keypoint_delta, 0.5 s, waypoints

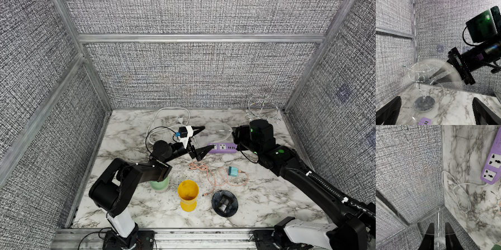R 195 629 490, -32 47 82, -9 85 -52, 14. L 72 612 442, 92 -26 30, 31 1 -95, 92. Camera 893, 0 77 64, 100 0 0

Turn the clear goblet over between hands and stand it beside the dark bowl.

R500500500500504497501495503 L528487513502502505492505511
